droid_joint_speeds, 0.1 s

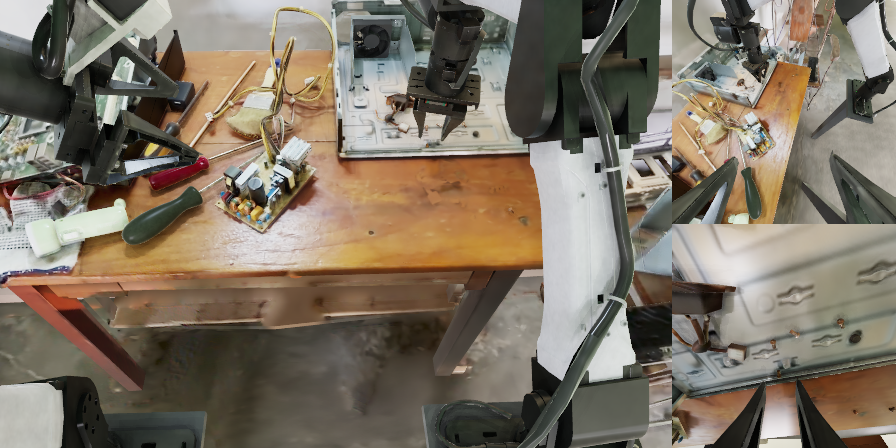R joints 6 138 118 -72 0 19, 458 -181 35, -3 0 -100, -23 -97 1, 28. L joints 9 74 69 -74 54 75, 249 130 251, 24 -78 -58, -95 -31 2, 91. Camera -82 0 548, 58 -4 -81, -4 -100 2

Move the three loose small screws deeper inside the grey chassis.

[0.05, 0.01, -0.15, 0.14, 0.01, -0.22, 0.81, 0.00, 0.00, 0.00, 0.00, 0.00, 0.00, 0.00]
